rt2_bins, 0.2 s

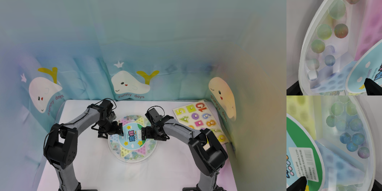R 293 -62 28, 11 29 -95, 4 -96 -29, 92. L 307 143 30, -15 -30 -94, 2 -95 30, 92. Camera -81 -38 984, 57 1 -82, -1 -100 -2

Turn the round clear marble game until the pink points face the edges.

0 116 131 129 126 128 103 0 137 125 127 130 129 105 0
